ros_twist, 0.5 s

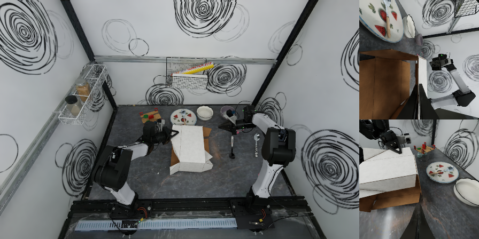R 405 -193 161, 16 89 -43, 97 -22 -10, 0. L 367 76 156, 45 -85 -27, 0 -31 95, 3. Camera -138 82 884, 64 -3 -77, -2 -100 2

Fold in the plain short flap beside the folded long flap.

right_twist: {linear: {x: 0.059, y: 0.101, z: -0.108}, angular: {x: -0.02, y: -0.14, z: -0.02}}
right_gripper: {position: 0.000}
left_twist: {linear: {x: 0.000, y: 0.000, z: 0.000}, angular: {x: 0.00, y: 0.00, z: 0.00}}
left_gripper: {position: 0.000}
